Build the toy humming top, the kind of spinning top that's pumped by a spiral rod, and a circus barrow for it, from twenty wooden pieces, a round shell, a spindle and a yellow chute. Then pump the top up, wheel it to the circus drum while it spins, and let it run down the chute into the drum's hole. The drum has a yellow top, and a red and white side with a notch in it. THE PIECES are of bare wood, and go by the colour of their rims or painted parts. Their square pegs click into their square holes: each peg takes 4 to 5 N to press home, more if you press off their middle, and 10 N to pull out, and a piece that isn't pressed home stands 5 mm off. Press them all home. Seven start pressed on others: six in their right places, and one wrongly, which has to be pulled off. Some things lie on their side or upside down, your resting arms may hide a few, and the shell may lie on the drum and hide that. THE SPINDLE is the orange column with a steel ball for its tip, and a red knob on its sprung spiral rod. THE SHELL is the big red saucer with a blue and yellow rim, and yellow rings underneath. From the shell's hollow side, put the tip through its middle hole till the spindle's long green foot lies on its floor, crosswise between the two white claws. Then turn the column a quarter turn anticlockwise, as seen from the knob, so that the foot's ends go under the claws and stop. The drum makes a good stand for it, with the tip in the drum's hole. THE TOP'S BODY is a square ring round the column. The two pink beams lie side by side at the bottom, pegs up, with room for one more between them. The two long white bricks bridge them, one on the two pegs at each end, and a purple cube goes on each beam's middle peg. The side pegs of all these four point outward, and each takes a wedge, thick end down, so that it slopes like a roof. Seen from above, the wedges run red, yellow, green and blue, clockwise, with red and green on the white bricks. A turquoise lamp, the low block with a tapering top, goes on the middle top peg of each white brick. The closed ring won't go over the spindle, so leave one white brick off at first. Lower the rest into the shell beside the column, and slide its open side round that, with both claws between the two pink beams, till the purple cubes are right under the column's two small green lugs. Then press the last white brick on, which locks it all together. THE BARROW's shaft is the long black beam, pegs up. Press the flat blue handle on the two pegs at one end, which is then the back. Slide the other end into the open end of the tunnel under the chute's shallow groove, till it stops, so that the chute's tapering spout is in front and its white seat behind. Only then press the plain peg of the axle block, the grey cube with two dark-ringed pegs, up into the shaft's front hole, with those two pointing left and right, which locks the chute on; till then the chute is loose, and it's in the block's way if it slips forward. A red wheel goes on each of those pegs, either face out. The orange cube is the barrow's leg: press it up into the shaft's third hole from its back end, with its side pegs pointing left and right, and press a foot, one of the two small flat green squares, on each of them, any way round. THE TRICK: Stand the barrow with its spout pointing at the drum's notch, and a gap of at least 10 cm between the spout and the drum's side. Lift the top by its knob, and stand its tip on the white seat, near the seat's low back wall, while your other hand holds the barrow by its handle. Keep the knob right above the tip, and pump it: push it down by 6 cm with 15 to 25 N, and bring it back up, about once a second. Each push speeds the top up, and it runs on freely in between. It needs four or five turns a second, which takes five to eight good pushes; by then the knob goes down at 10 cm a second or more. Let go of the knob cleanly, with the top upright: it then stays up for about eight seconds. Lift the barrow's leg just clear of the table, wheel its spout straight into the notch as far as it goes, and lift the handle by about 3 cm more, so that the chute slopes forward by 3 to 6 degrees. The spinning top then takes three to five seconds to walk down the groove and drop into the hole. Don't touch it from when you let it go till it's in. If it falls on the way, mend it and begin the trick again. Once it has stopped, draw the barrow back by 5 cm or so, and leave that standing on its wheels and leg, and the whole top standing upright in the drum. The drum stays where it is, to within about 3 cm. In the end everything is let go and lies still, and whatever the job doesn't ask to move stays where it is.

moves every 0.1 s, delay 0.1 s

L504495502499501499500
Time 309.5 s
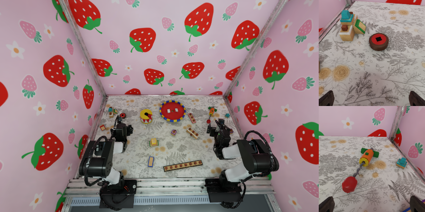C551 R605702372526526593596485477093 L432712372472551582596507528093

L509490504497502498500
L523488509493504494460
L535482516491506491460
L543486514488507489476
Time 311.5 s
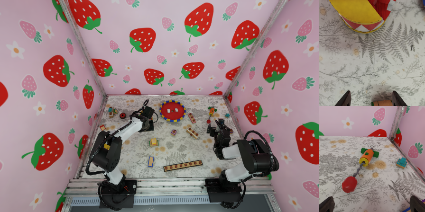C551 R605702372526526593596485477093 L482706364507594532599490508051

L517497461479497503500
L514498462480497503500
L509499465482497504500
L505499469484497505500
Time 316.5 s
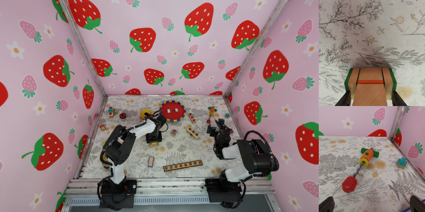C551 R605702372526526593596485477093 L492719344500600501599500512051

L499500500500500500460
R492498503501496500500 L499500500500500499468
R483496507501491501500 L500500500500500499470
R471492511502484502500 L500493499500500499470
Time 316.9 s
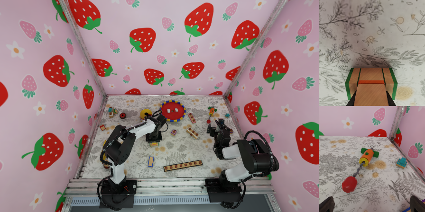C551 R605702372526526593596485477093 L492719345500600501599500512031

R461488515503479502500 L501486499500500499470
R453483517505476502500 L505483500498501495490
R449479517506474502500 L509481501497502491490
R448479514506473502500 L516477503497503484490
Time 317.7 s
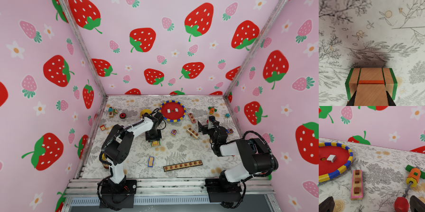C551 R579696377479521596597491523093 L495715345517598493598484512031

R448476499506472501460 L531457511502508468490
R448475495507472501475 L529454512503508467490
R448474492507472502500 L529451513505509466490
R450474488507472502500 L527447513506509466490
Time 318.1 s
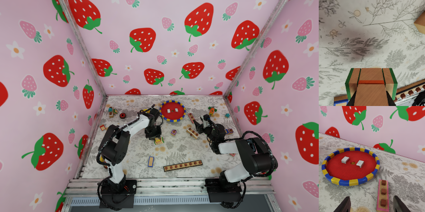C551 R566693377458517589589491544051 L500710346537592489593464510031

R452474486507472502500 L526445513508509466490
R453474483508472501500 L524441513509510466490
R454473481508472501500 L522440513511510466490
R455473478508472501500 L520437513512510465490
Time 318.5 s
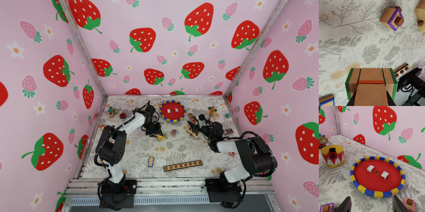C551 R551687372433511574573490568050 L505700349561579488580440506031

R457474476508472501500 L517436512513510465490
R459475474508472501500 L515434511514510465490
R460475472508472501500 L512432511516510465490
R462477470507473501500 L509432509517510466490
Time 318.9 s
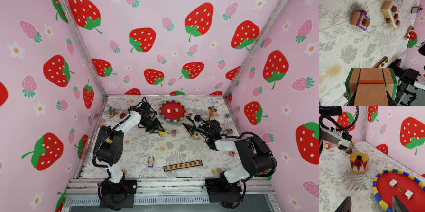C551 R539681366416506554553485584050 L507690352577562488562422499031

R466479471506475501500 L507434507518509467490
R475484476505480501500 L507441506516508472490
R480486480504483501500 L505446504516507475490
R482488483504486501500 L503453502514507478490
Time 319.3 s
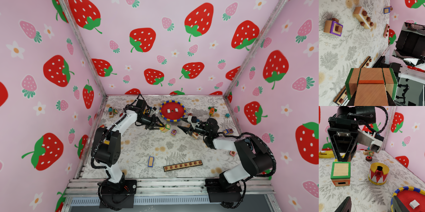C551 R531677358407503536534482592050 L507681354588546489546411491031

R482488485504487500500 L501455502514506479490
R484490488503489500500 L501458501514506481490
R489492492502492500500 L501461500513505483490
R490495494501494500500 L501466498512505485490
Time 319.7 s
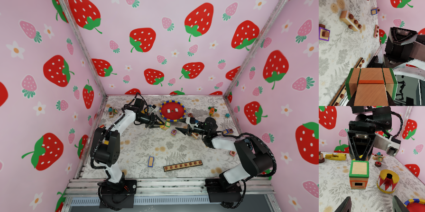C551 R527674355403501526525479594050 L507677355592539489537408487031

R490497495500495500500 L500469498511505486490
R489497496500495500500 L500473498510504487490
R489497497500495500500 L499475497510504487490
R489497497500495500500 L499476497509504487490
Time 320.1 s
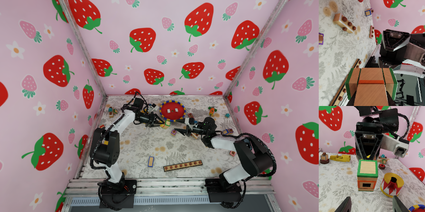C551 R524674353402501521521478595050 L507675355593534489532407483031

R492497498500496500500 L499475497509504488490
R494497500 L500474498509504489490
R496498501 L500475497509504490490
R497498501 L500476497508503491490
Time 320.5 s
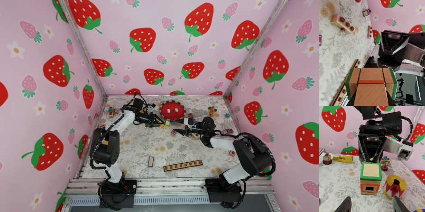C551 R523673352402500519519478596050 L507675355594532489530406482031

R497499501 L500478498507503492490
R497499501 L500483498505502494490
R497500501 L501490499503502496490
R498501500 L501496500
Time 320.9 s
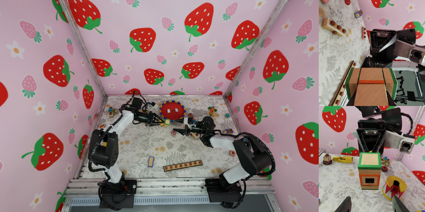C551 R522672352402500518518477596050 L507669354596526488522406476031

L500498501
hold
hold
hold
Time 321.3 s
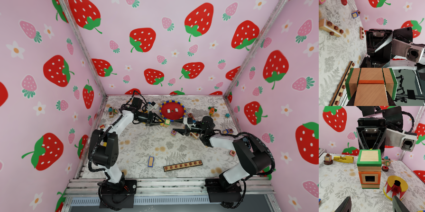C551 R522673352402501518517478596050 L507669354596525488521406474031

hold
hold
L500502500
L500503500
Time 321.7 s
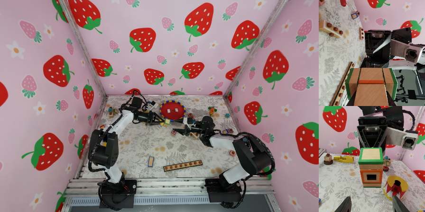C551 R522673352402501518517478596050 L507668354596525488521406474031

L500503500
L500503500
R493497501501501501500 L500502500
R485495502502502501500 L500502500
R480494503502502502500 L500502501
R481493505502504502500 L500502501
R487494507502505502500 L500502501
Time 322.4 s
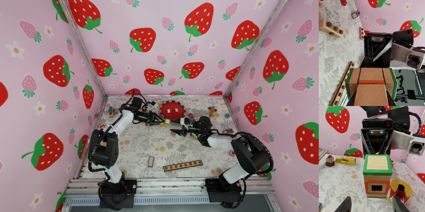C551 R516672351401500515515478596050 L507668354596525488521406474031

R490494508502505502500 L500502501
R492495509502504502500 L500502501
R492495508501503502500 L500502501
R492495507501503502500 L500502501
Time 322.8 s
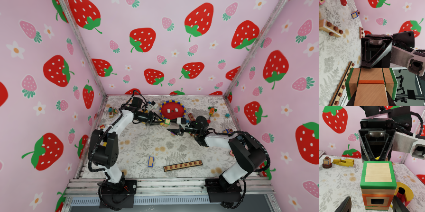C551 R512672352401500517516477596050 L507668354596525488521406474031

R495494505502503502500 L500502501
R495494505501503502500
R494495506501503502500
R494495506501502502500
